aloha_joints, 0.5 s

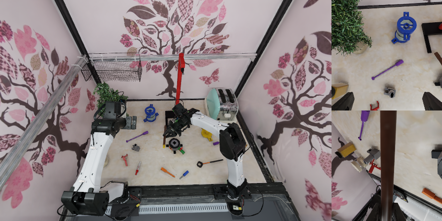R joints 37 118 96 -49 -44 62, 300 58 144, -21 71 -68, -39 -69 -61, 14. L joints -5 70 79 -59 1 1, 318 275 284, 64 -5 -76, -9 -100 -1, 87. Camera -127 63 894, 65 -1 -76, -3 -100 -1
[-0.087, 1.225, 1.372, -1.022, 0.013, 0.010, 0.99, 0.644, 2.060, 1.672, -0.848, -0.768, 1.086, 0.15]

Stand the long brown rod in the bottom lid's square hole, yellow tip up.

[-0.085, 1.225, 1.369, -1.020, 0.013, 0.010, 1.00, 0.315, 1.978, 1.518, -0.422, -1.310, 1.006, 0.00]
